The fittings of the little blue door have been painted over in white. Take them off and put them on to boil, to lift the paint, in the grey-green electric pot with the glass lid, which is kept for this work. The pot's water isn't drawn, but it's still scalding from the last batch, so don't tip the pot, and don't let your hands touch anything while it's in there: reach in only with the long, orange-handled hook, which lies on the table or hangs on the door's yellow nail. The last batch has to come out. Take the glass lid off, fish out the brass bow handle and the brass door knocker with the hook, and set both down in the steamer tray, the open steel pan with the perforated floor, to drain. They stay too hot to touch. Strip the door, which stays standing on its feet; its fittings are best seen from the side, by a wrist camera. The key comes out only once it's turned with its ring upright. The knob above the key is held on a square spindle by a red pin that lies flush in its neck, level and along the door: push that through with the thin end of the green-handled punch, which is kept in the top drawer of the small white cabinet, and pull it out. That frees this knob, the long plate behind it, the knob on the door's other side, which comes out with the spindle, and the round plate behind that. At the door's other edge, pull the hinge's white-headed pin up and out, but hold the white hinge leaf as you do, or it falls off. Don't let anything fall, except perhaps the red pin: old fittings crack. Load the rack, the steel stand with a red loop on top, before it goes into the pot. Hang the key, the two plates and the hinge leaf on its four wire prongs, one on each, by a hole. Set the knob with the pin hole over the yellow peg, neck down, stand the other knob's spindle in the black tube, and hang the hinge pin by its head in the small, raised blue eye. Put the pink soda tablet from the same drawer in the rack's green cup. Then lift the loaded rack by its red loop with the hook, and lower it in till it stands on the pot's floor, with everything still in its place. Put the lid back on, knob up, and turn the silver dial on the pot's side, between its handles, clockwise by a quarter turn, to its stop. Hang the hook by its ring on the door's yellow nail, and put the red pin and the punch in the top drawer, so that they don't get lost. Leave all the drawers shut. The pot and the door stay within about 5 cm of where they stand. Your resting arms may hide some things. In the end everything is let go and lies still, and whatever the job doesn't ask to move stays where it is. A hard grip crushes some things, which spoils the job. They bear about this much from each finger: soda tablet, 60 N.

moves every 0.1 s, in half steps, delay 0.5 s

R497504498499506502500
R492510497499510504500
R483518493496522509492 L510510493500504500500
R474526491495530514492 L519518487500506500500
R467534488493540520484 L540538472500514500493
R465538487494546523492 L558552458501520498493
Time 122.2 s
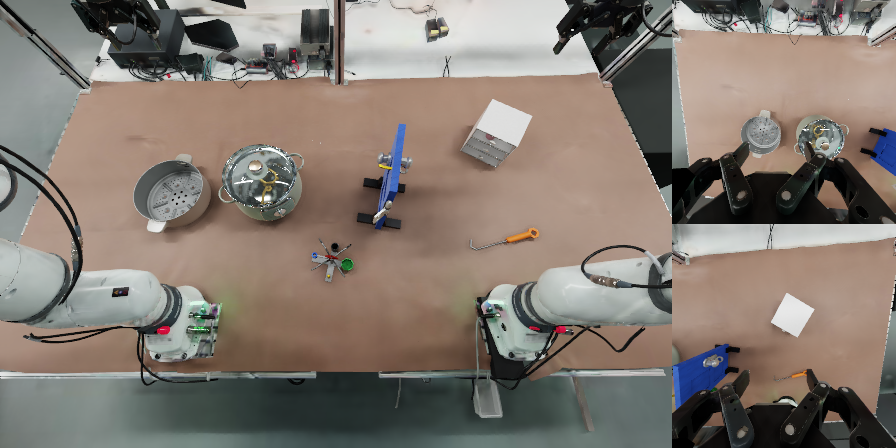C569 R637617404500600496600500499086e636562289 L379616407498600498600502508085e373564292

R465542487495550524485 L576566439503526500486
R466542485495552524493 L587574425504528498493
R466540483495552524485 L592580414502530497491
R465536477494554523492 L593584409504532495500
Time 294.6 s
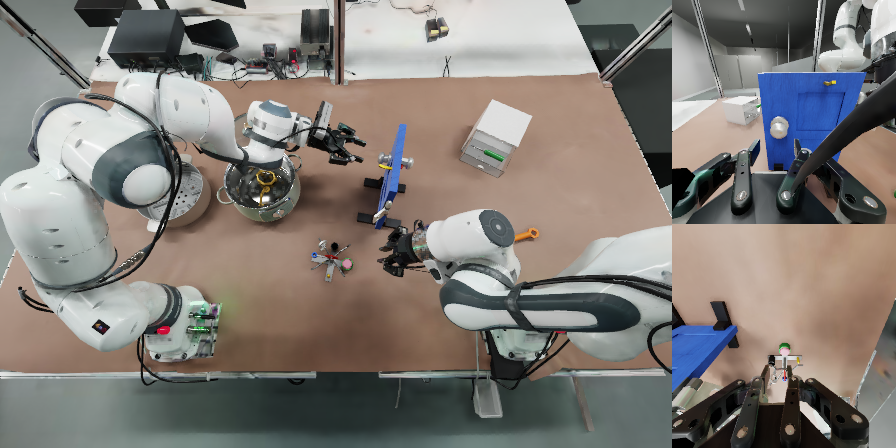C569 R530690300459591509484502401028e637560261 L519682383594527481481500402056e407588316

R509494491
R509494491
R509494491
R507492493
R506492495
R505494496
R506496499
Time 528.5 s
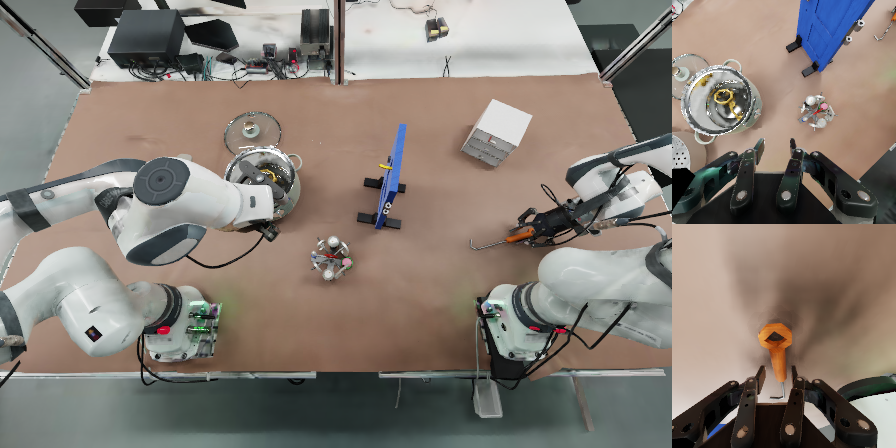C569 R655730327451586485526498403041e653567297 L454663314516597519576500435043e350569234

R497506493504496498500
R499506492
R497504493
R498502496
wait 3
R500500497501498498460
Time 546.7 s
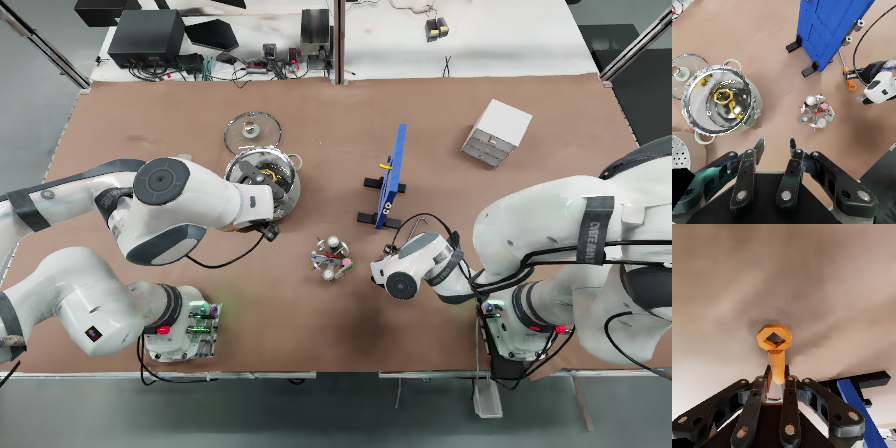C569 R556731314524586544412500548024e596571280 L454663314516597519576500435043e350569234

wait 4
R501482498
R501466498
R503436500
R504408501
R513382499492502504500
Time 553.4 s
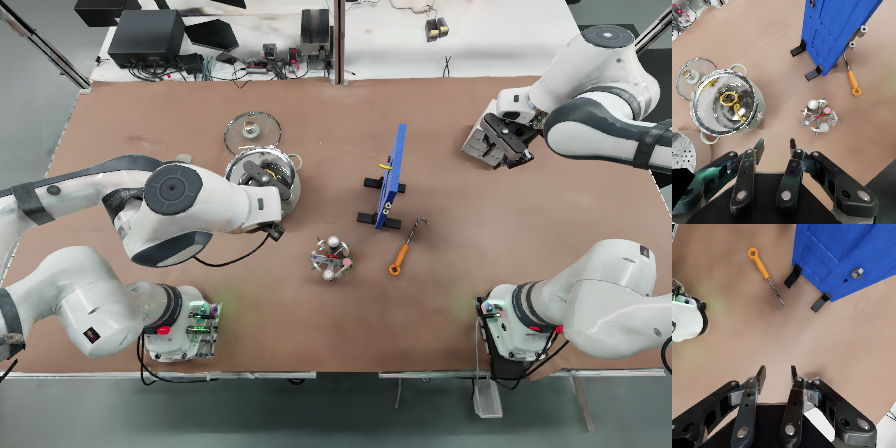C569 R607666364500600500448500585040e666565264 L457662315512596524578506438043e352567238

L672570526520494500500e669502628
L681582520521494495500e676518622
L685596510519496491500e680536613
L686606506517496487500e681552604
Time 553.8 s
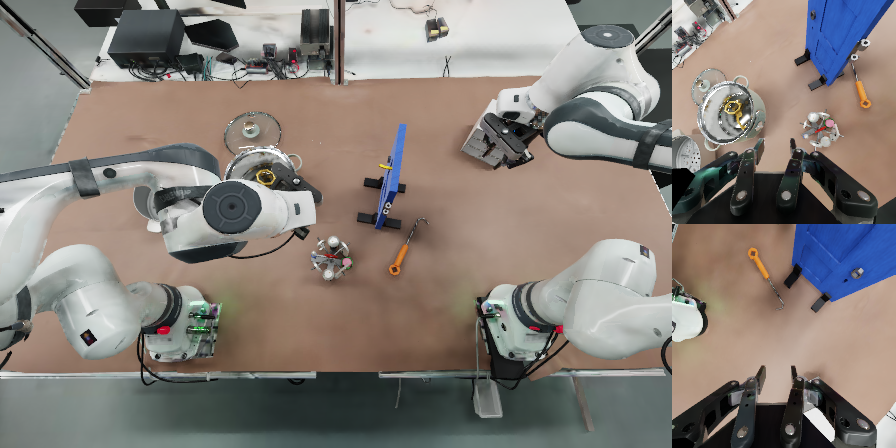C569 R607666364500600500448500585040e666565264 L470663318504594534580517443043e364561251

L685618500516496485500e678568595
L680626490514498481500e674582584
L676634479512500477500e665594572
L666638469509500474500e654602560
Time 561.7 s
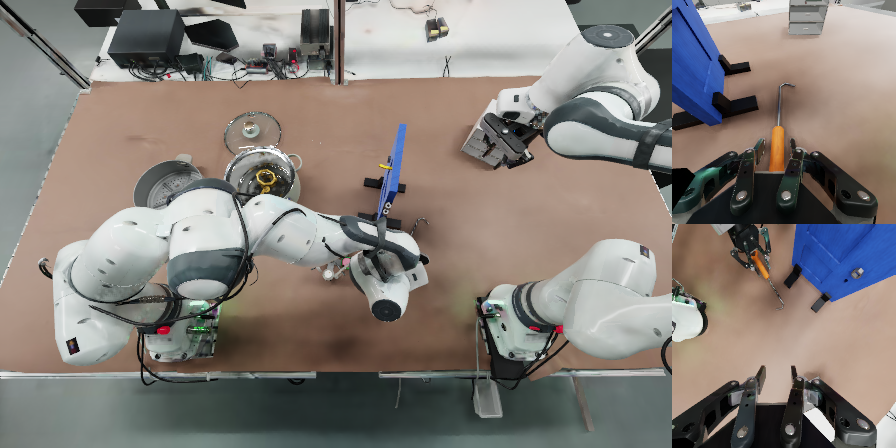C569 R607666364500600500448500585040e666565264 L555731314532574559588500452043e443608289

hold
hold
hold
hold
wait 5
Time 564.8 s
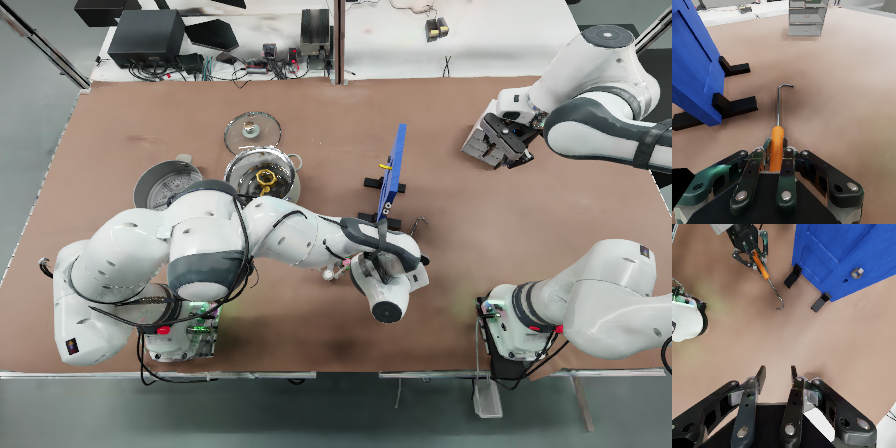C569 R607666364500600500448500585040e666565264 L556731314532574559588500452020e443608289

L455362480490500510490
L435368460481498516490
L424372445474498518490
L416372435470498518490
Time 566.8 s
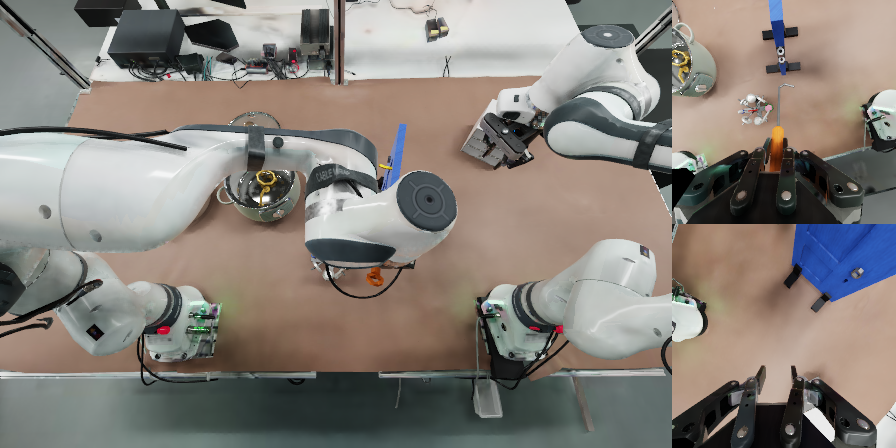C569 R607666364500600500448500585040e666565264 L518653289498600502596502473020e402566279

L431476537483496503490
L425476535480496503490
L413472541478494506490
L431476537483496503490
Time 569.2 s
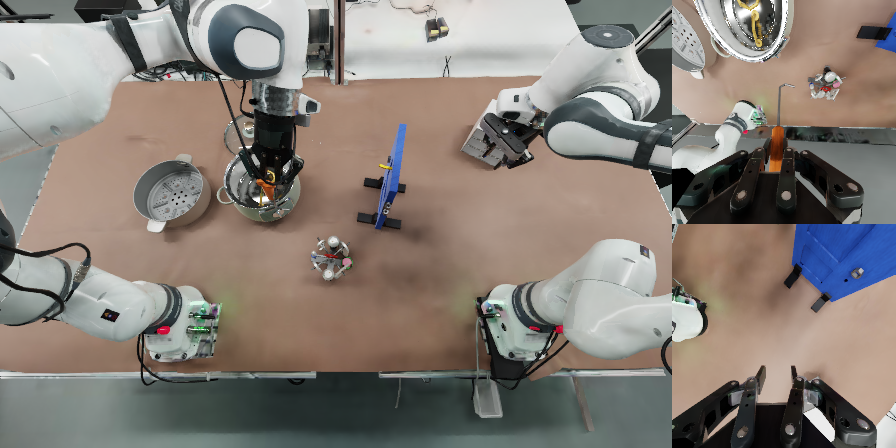C569 R607666364500600500448500585040e666565264 L458637324481581445598515487020e388563284

L449500581496502502490
L446498585496504502490
L438498593496504502490
L450500580
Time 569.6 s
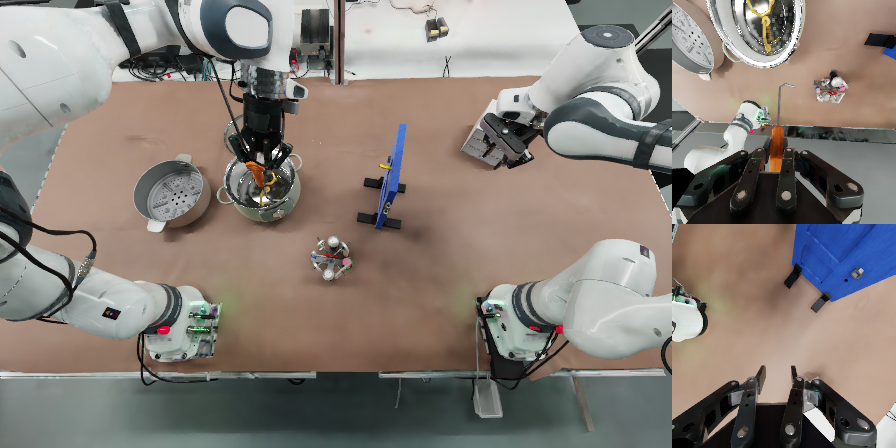C569 R607666364500600500448500585040e666565264 L451637332480579441598516488020e388564289

L449502581496502502490
L443504585
L448504576496504502490
L446516577
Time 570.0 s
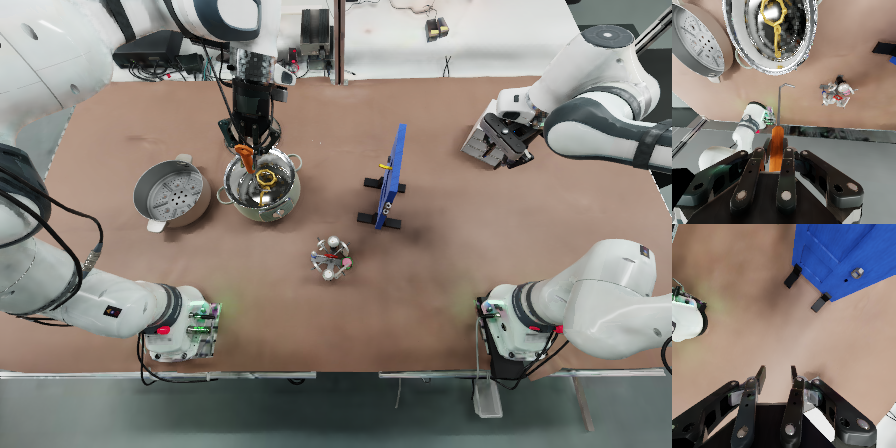C569 R607666364500600500448500585040e666565264 L444636342480576438598517489020e388567295

L446526577497504500490
L448546571
L454554560
L464548546
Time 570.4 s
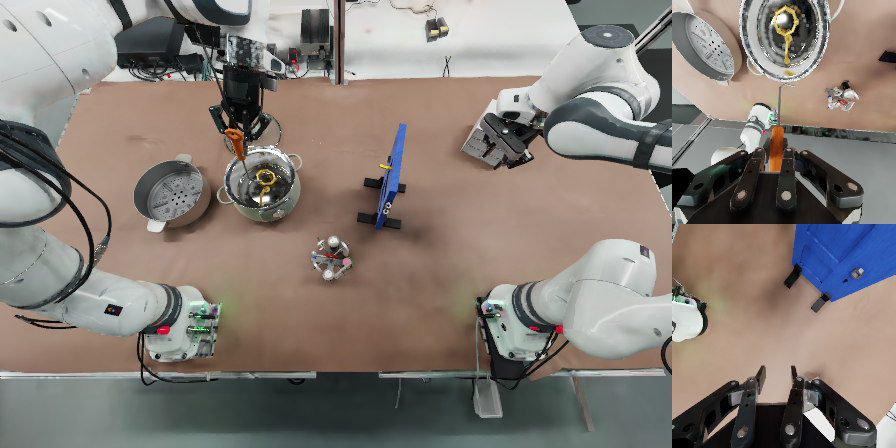C569 R607666364500600500448500585040e666565264 L438637351480574436598518489020e388570302

L472546539
L477544535506506499490
L477542532506506499490
L476540527506506499490
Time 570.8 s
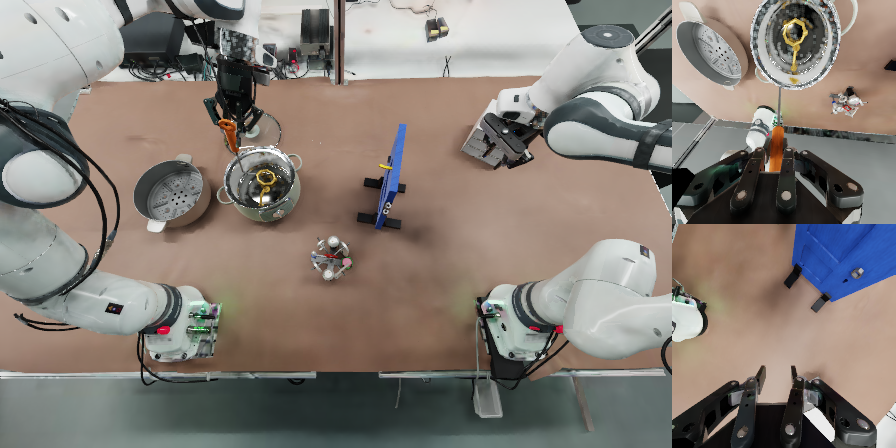C569 R607666364500600500448500585040e666565264 L431641359480572434598518490020e388573308

L475532524506504499490
L476528522506504499490
L475526521506506499490
L475528521506506499490
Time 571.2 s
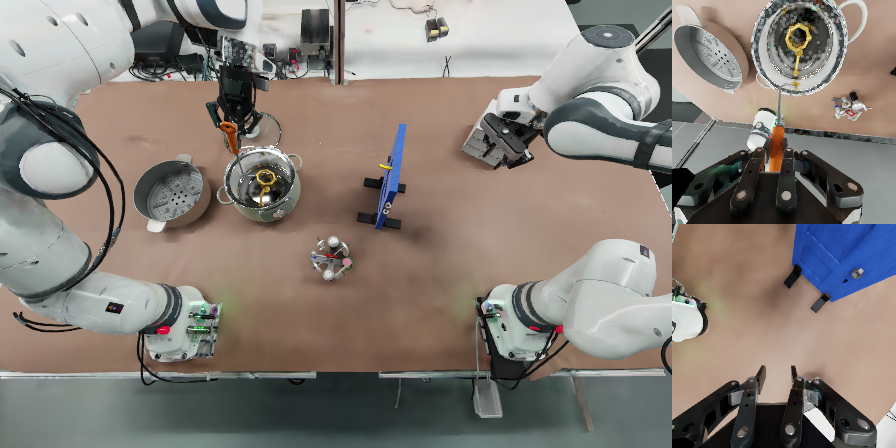C569 R607666364500600500448500585040e666565264 L430647362480571432598518489020e388576312

L475530521506506499490
L475532521507506497490
L475528521507506497490
L476520520506506499490
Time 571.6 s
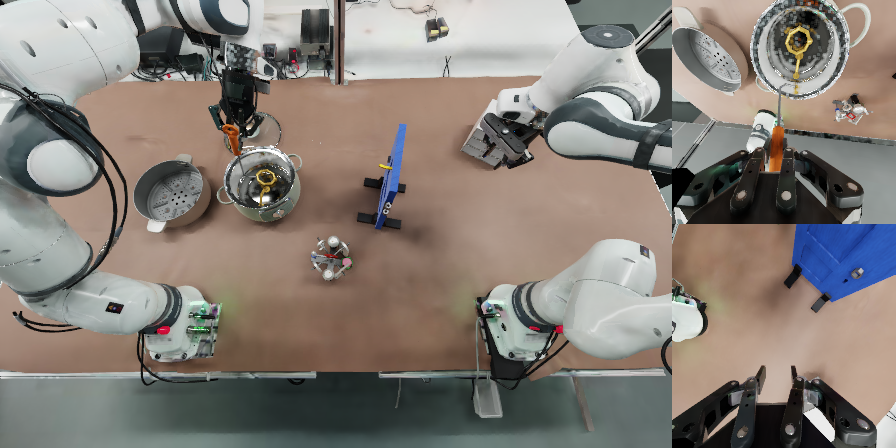C569 R607666364500600500448500585040e666565264 L429650363479570432598518490020e389577313

L477514518506506499490
L479512519506506499490
L479512519506506499490
L479512519506506499490
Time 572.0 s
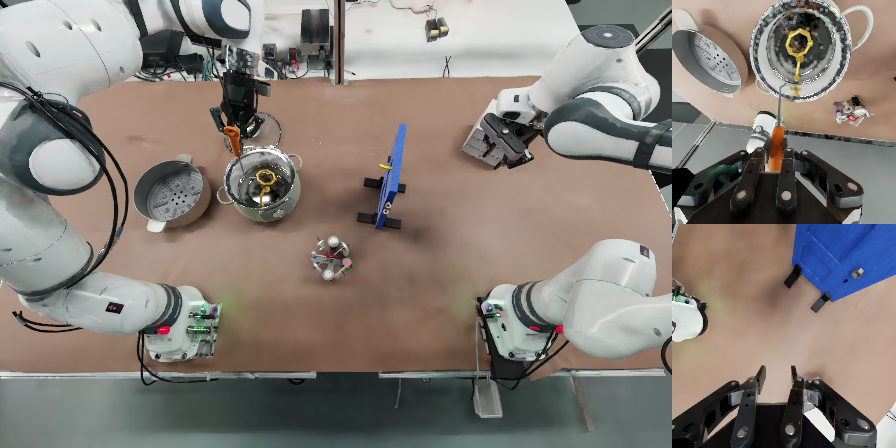C569 R607666364500600500448500585040e666565264 L429653363479571432598518489020e389577314

L479512519506506499490
L479512519506506499490
L482510514504504498490
L490506507
L495504504
hold
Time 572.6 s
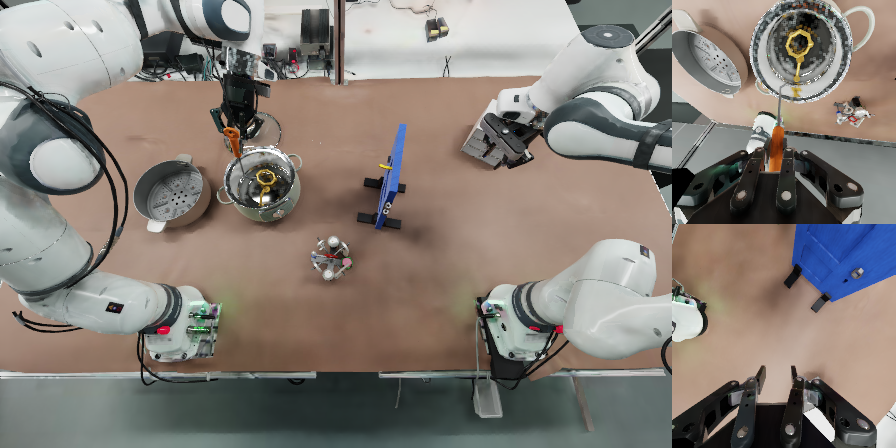C569 R607666364500600500448500585040e666565264 L428654364479571432598519489020e388577314

hold
hold
L500512490
L500524480500500503490
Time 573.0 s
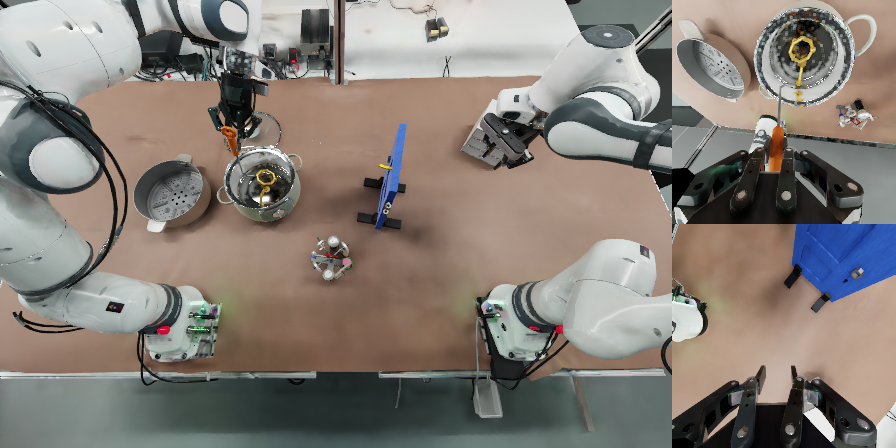C569 R607666364500600500448500585040e666565264 L426655366478572434598518488020e388577314

L499538470498500506490
L499544460499500509490
L500548466499500509490
L501550471501500508490
L501550481503498507490
L502550487504498505490
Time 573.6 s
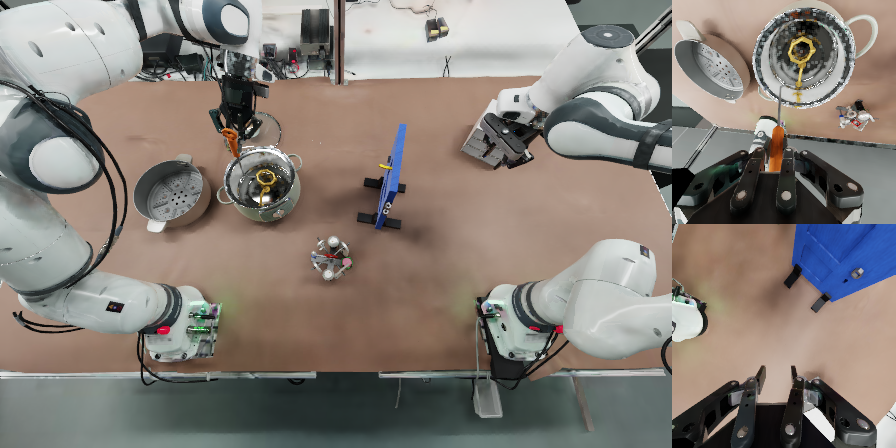C569 R607666364500600500448500585040e666565264 L426657365478572434598518487020e388577314

L503534492504496505490
L504530495502496504490
L502528497501496506490
L503522500501496506490
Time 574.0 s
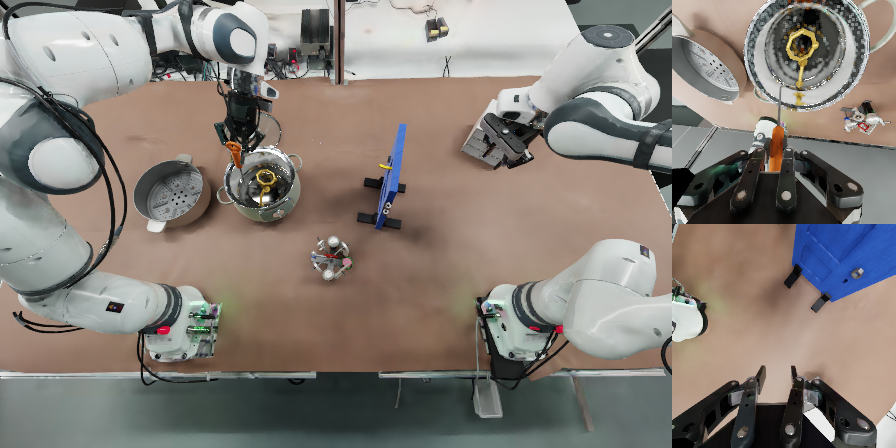C569 R607666364500600500448500585040e666565264 L426666361476570433597519485020e388577314

L503522500501496506490
L503522500502496504490
L503516500502496504490
L504514498502496504490
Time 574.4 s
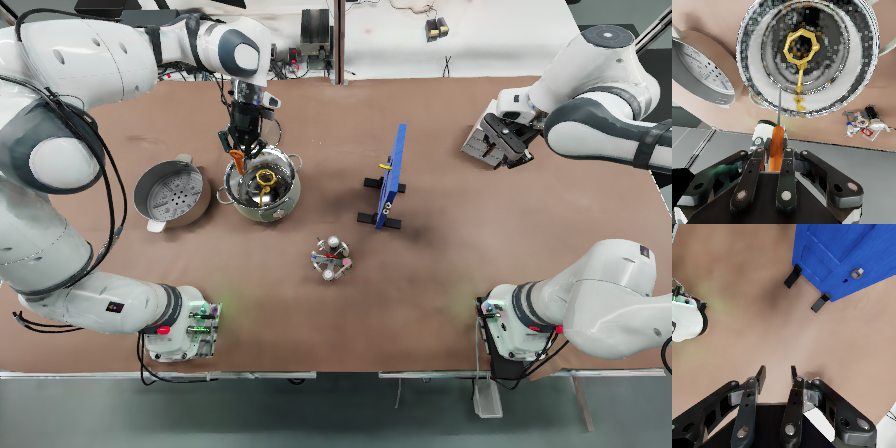C569 R607666364500600500448500585040e666565264 L426672360476570433597520485020e388577314

L503514500502496504490
L503512500502496504490
L501514498502496504490
L501516498501496506490
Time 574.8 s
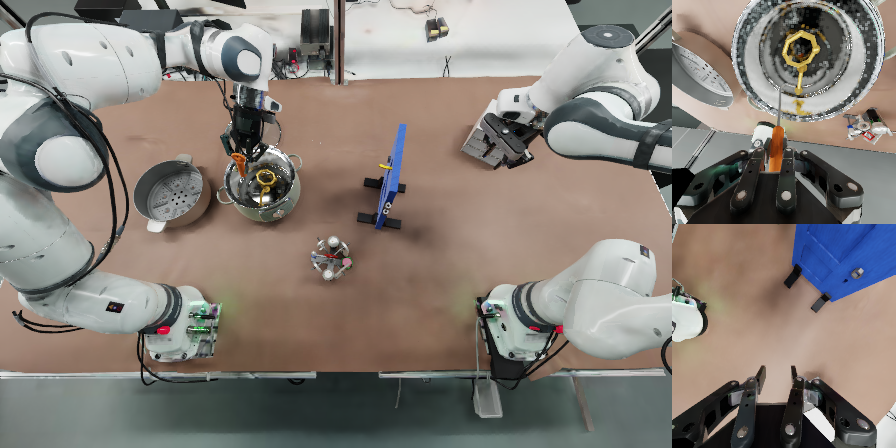C569 R607666364500600500448500585040e666565264 L426675360476570433597520485020e389578315

L501514498501496506490
L503510500501496506490
L503506500502496504490
L503502500504496505490
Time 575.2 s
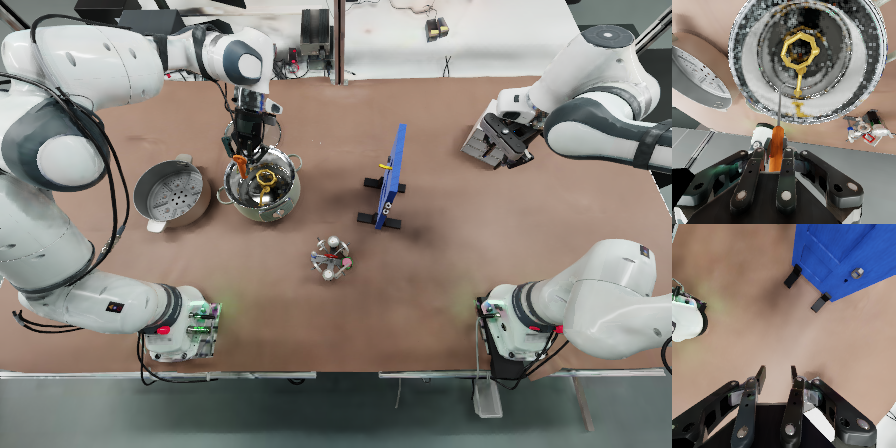C569 R607666364500600500448500585040e666565264 L426677360476570433597519485020e389579316

L503500500504496505490
L503498500504496505490
L503498500502496504490
L503498500502496504490
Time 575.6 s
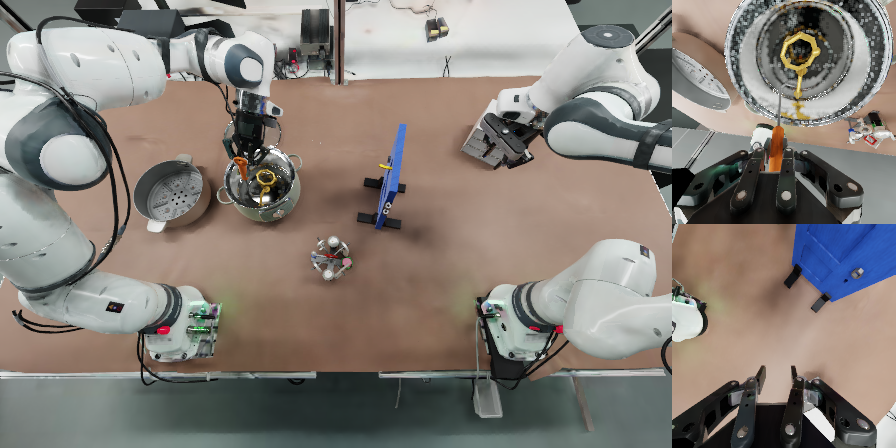C569 R607666364500600500448500585040e666565264 L426679360475570433597520485020e389579316

hold
hold
hold
hold
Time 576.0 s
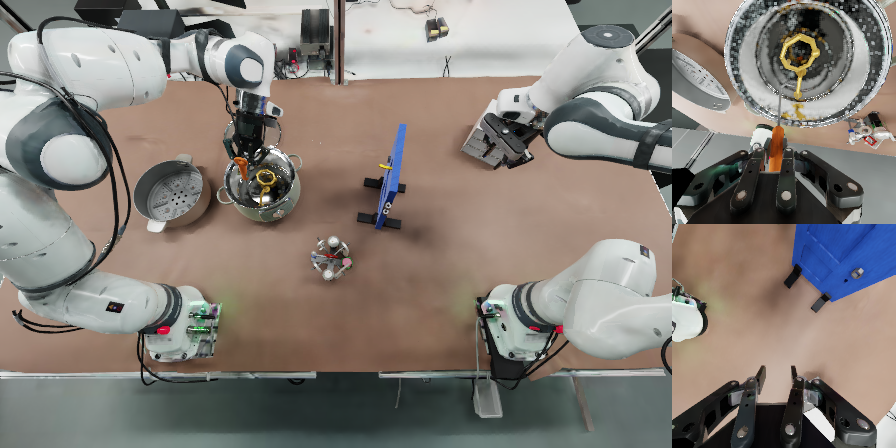C569 R607666364500600500448500585040e666565264 L426679360476570433597520485020e389579316

hold
hold
hold
hold
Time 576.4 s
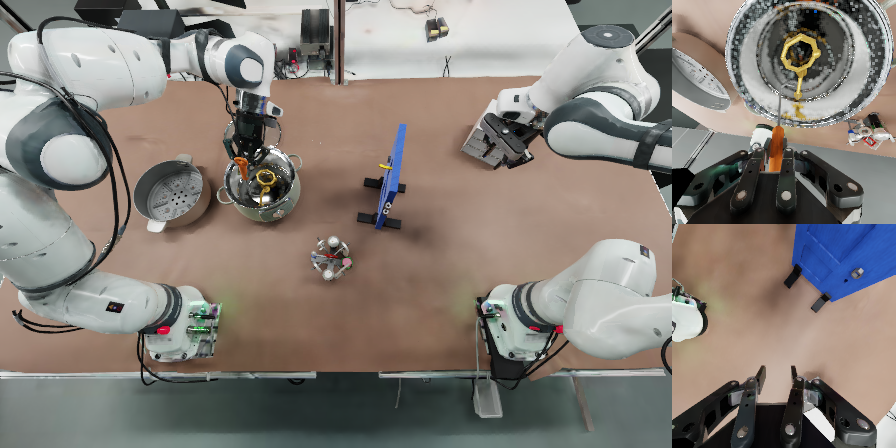C569 R607666364500600500448500585040e666565264 L426679360476570433597520486020e389579316

hold
hold
hold
hold
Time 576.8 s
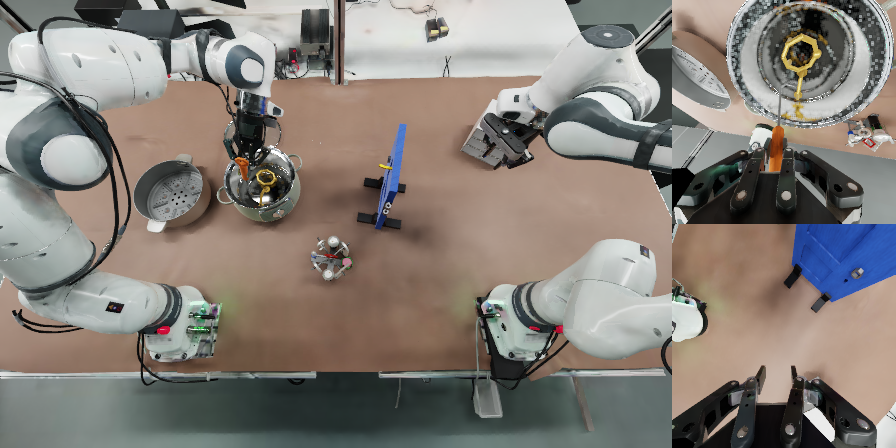C569 R607666364500600500448500585040e666565264 L426679360475570433597522487020e389579316

L508498499
L515498496
L522498496
L528498496
L531498495
L532500496
L532500496
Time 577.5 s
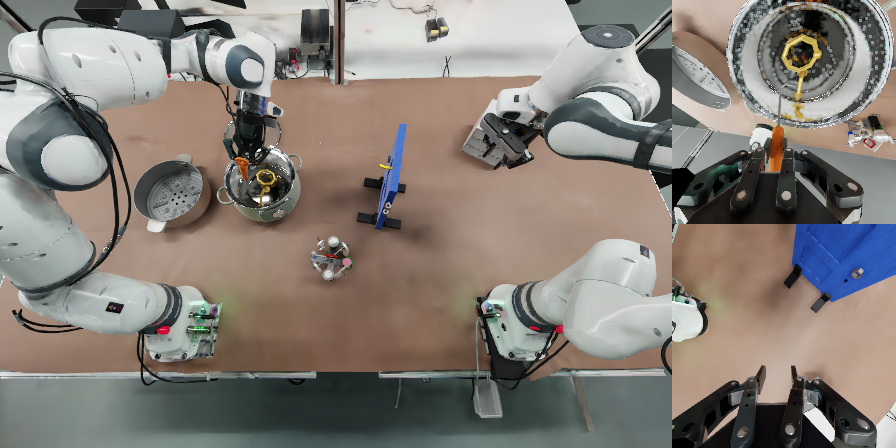C569 R607666364500600500448500585040e666565264 L426679360475570434597522487020e389579316

L535502496
L535502496495496496490
L535502496495496496490
L524498498494496491490
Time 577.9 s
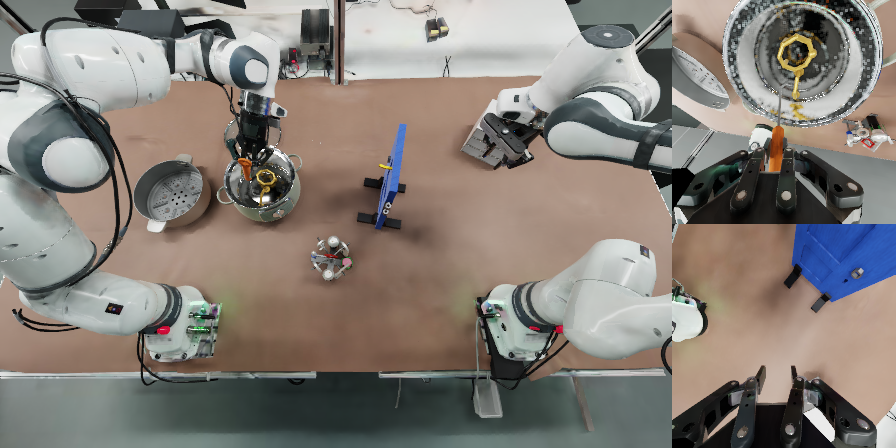C569 R607666364500600500448500585040e666565264 L429679359474571435596523486020e390579316

L514494498492496487490
L506490499491496481490
L498484499489496477490
L493478500490496476490
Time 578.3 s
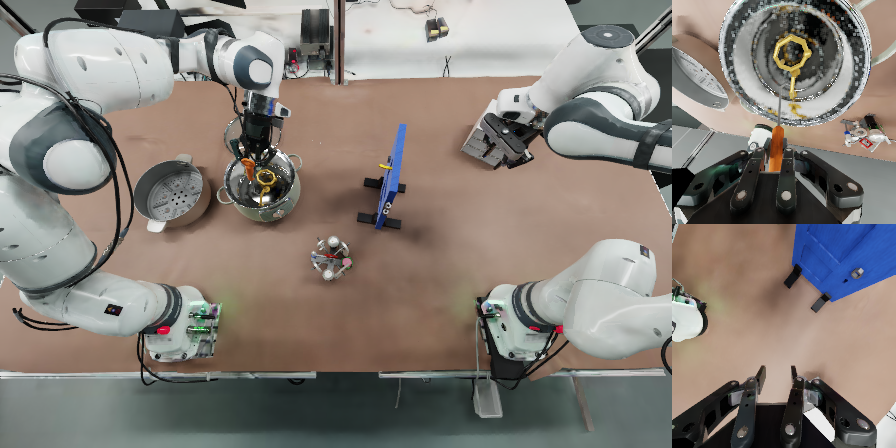C569 R607666364500600500448500585040e666565264 L431678359473572436596523486020e391579315

L491474499492496477490
L492472494492498477490
L491472489492498480490
L492472484492498480490
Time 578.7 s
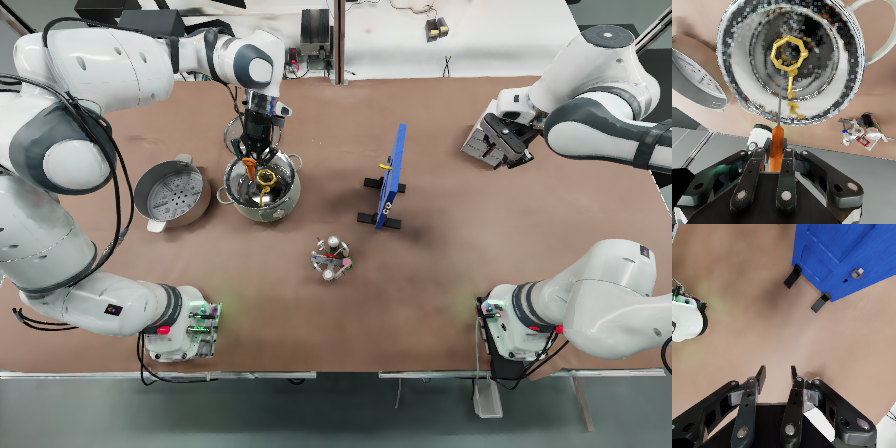C569 R607666364500600500448500585040e666565264 L432678359475572435597521486020e391579315

L490470483492498480490
L490464483491498481490
L492460484491500481490
L496446482492500484490
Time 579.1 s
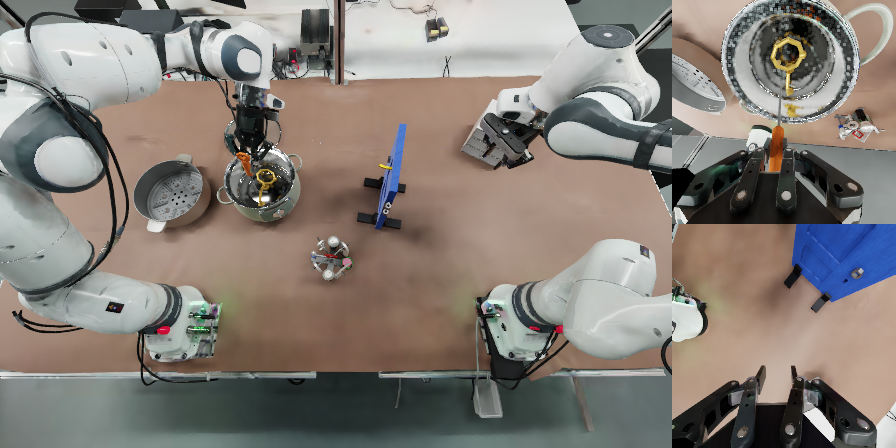C569 R607666364500600500448500585040e666565264 L429675362481573434598513486020e388578315

L501434481492500487490
L505422484493498490490
L508412486493498490490
L507408490493498490490
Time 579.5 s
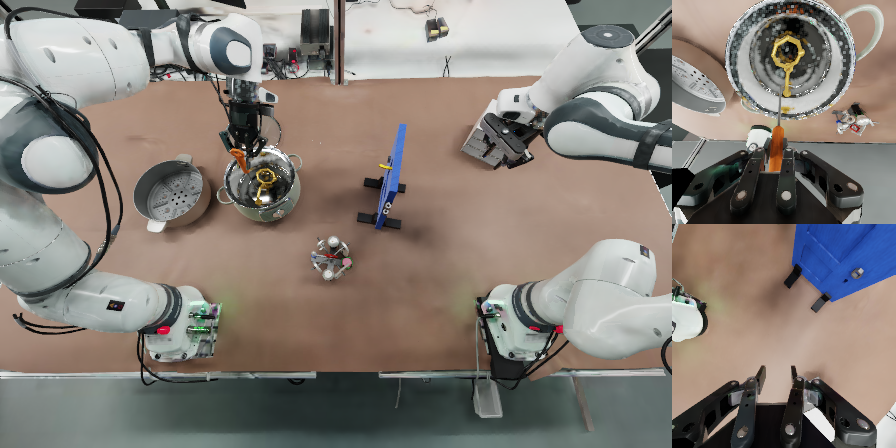C569 R607666364500600500448500585040e666565264 L427672362485574434599508486020e386576313

L509408491493498490490
L509408494493498493490
L509410494493498493490
L511420495493498493490
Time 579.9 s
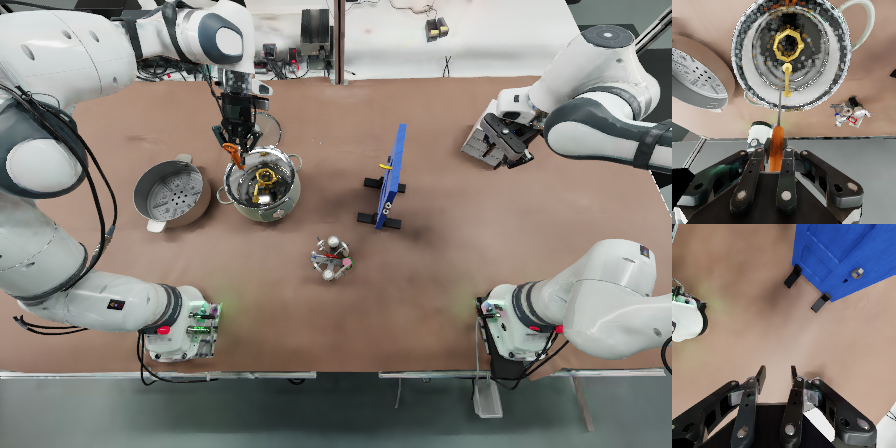C569 R607666364500600500448500585040e666565264 L426664361487573433599505486020e385574310

L512432494493498493490
L512454494493498493490
L513472492492496494490
L513484492492496494490
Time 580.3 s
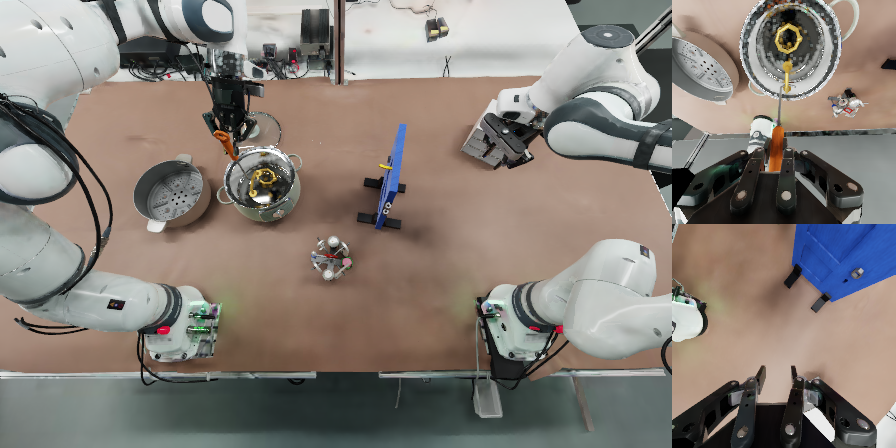C569 R607666364500600500448500585040e666565264 L426651360487574434599505486020e385572307

L511490491492496494490
L511490491492496494490
L511490491492496494490
L511490491492496494490
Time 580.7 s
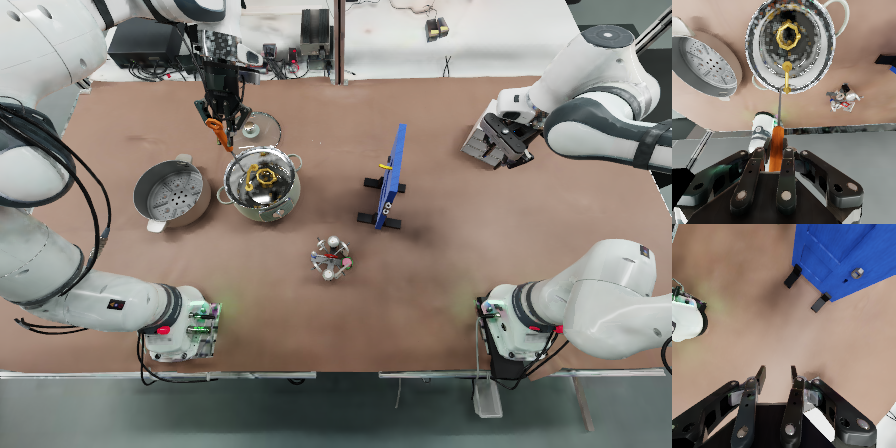C569 R607666364500600500448500585040e666565264 L426643361487574434599504485020e384571306

L511490491492496494490
L509492494494496495490
L506494499495498496490
L503498502
L503500502
L505500504
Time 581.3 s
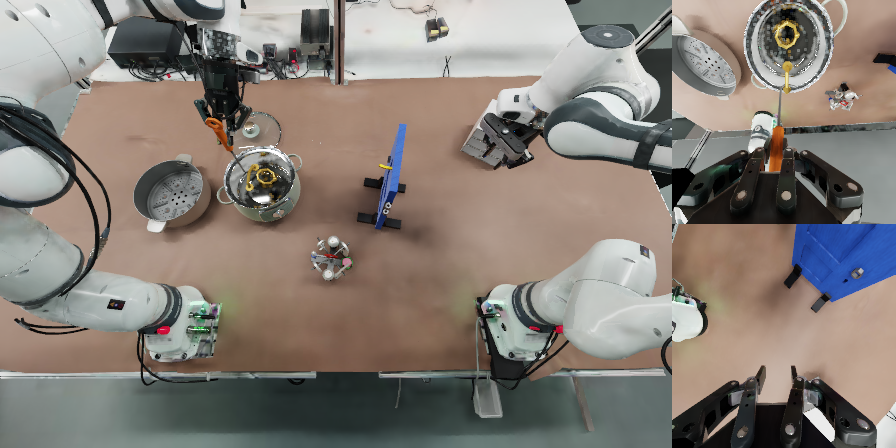C569 R607666364500600500448500585040e666565264 L426642360488573433599503485020e384571306

L505500504
L505500504
L505502504
L503502502
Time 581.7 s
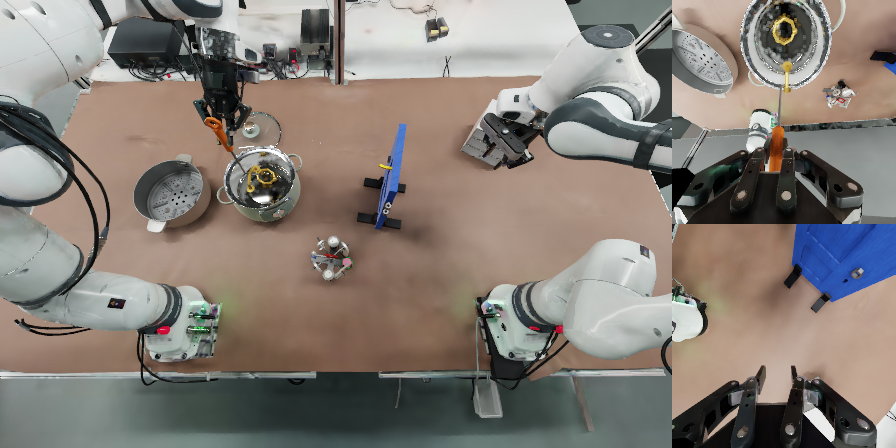C569 R607666364500600500448500585040e666565264 L427641359490572432599501486020e384571306

L503502502
L503502502
L503502502
L503502502
L502502504
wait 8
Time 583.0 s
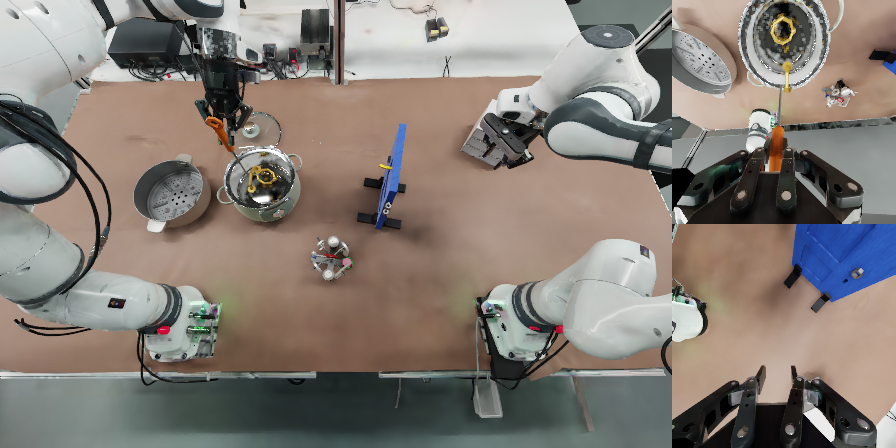C569 R607666364500600500448500585040e666565264 L427641360490572431599501486020e384572307

L484502498
L468502499
L440506501
L416508501
L424508496
L409510493502506501490
L399510489505508504490
L411508487505510504490
L401508487506510505490
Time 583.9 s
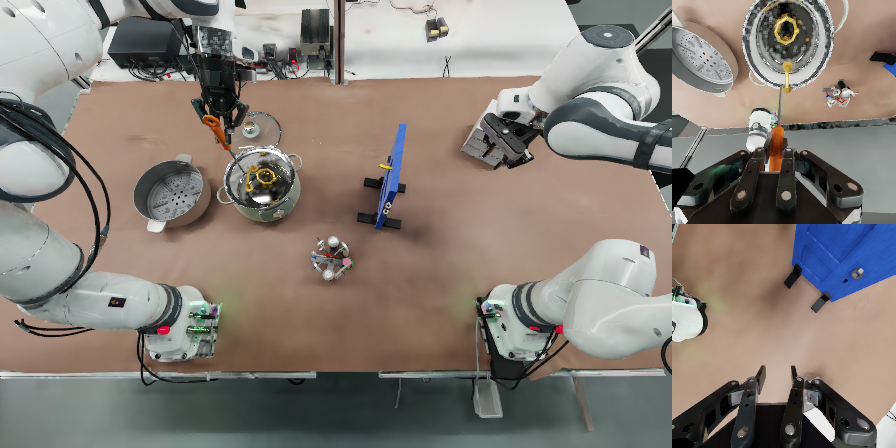C569 R607666364500600500448500585040e666565264 L424641361492571430599501489020e383572308

L395508488506510505490
L407510489508510503490
L401510490506510502490
L395512491508510503490
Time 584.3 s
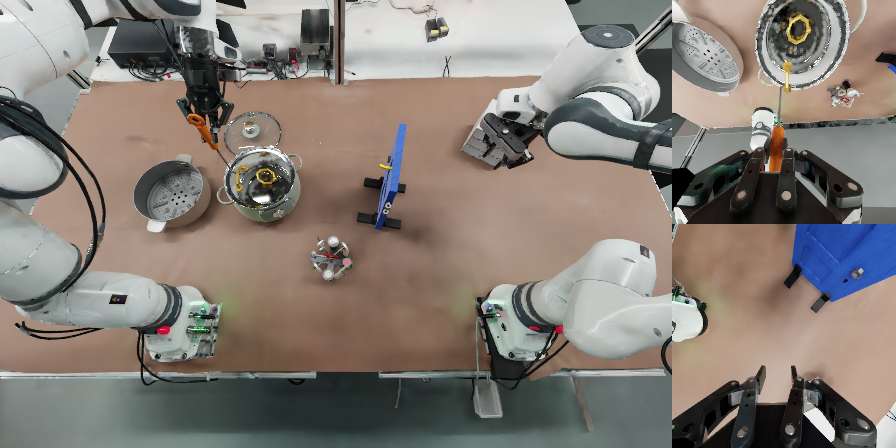C569 R607666364500600500448500585040e666565264 L415642362494570429600499491020e380571307

L409514493508510503490
L404514492508510503490
L397514492508510503490
L410512492508510503490
